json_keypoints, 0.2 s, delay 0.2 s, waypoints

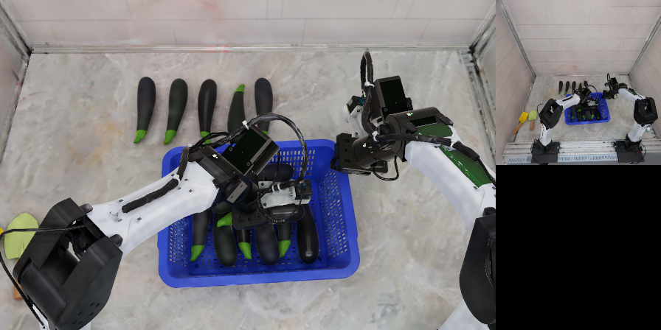R 377 -173 100, 19 37 -91, -4 93 37, 13. L 286 -28 72, 3 -41 -91, 100 6 0, 39. Camera 0 7 883, 43 0 -90, -1 -100 0
{"right": {"points": [354.3, -217.5, 209.3, 377.5, -188.4, 94.1, 376.2, -157.7, 106.3]}, "left": {"points": [283.3, 21.0, 182.0, 315.7, -26.2, 72.6, 257.2, -29.5, 72.3]}}

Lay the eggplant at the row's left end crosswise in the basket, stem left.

{"right": {"points": [355.0, -217.4, 210.0, 377.8, -185.2, 95.8, 376.5, -160.3, 105.7]}, "left": {"points": [280.4, 23.8, 174.7, 309.9, -23.4, 65.0, 255.5, -26.1, 65.0]}}
